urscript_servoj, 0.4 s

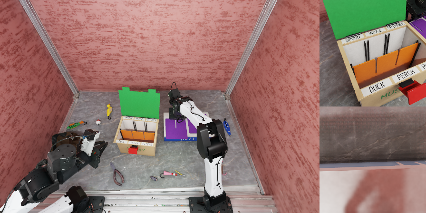R joints 18 120 99 -50 6 18, 461 -163 87, 35 -1 -94, 1 -100 1, 35. L joints -42 29 46 -42 -11 -5, 184 176 271, 78 -47 -42, -52 -86 0, 11. Camera -117 -56 892, 63 0 -77, 0 -100 1
servoj([0.3226, 2.0863, 1.7309, -0.8722, 0.1039, 0.3211]) # right
rq_move(155) # right
servoj([-0.7280, 0.5108, 0.8074, -0.7324, -0.1891, -0.0887]) # left
rq_move(224) # left

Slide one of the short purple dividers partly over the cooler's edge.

servoj([0.3234, 2.0114, 1.7473, -0.9589, 0.0777, 0.3246]) # right
